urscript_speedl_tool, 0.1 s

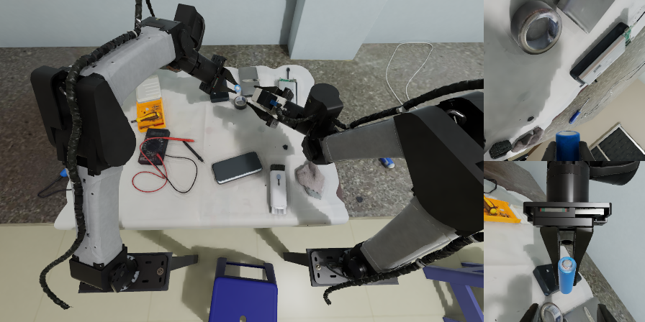R 35 400 379, -80 7 60, 45 -60 66, 43. L -21 431 442, 72 68 10, 46 -59 66, 17. Camera 552, 0 91 42, 100 0 0

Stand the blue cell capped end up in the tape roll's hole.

speedl(in_tool([-0.027, 0.007, 0.125, 0.01, 0.06, 0.06]), a=5) # right
rq_move(141) # right
speedl(in_tool([0.003, 0.005, -0.003, 0.00, 0.00, 0.00]), a=5) # left
rq_move(223) # left
